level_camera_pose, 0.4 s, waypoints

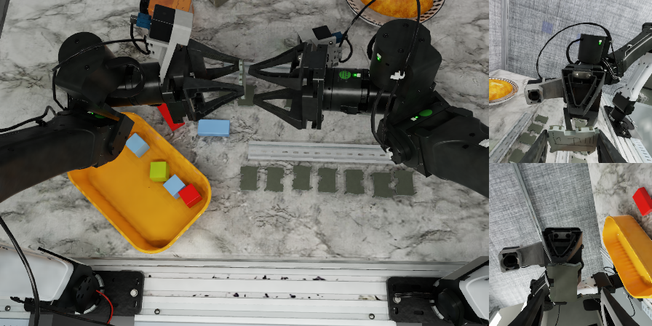R -4 497 272, -98 12 16, 8 96 -26, 53. L -39 486 279, 100 -4 3, 2 -26 -96, 46. Camera 712, -5 95 30, 100 5 0
R499624318402512516508596474053 L490622320600496503502474404046

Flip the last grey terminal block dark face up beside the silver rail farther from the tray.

R495623319402512517507596475054 L490621320600496504503474404036
